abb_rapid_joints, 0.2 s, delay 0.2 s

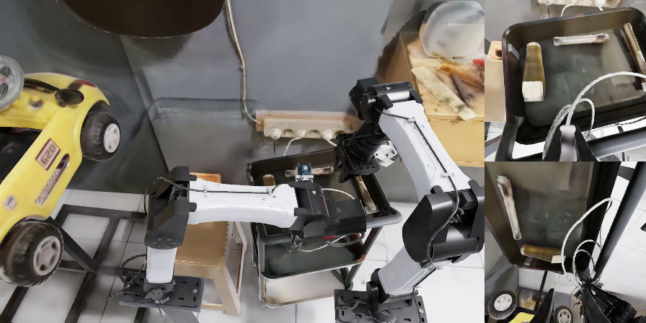R joints 14 88 90 -89 -16 85, 244 -160 214, -2 29 -96, -95 -31 -7, 29. L joints -79 106 89 -67 -40 -81, 177 -73 155, 65 4 -76, 7 -100 1, 13. Camera -247 -16 887, 60 11 -79, 10 -99 -6
T_ROB_R: MoveAbsJ [13.7,87.6,89.5,-89.1,-16.4,85.3], vmax, fine, tool0;
T_ROB_R: g_MoveTo 29.0;
T_ROB_L: MoveAbsJ [-79.3,106.3,89.5,-66.7,-39.8,-81.1], vmax, fine, tool0;
T_ROB_L: g_MoveTo 12.5;

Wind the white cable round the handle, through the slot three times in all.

T_ROB_R: MoveAbsJ [14.3,93.3,94.1,-90.1,-16.2,91.2], vmax, fine, tool0;
T_ROB_R: g_MoveTo 29.6;
T_ROB_L: MoveAbsJ [-79.6,105.6,88.2,-68.2,-42.1,-82.4], vmax, fine, tool0;
T_ROB_L: g_MoveTo 0.0;
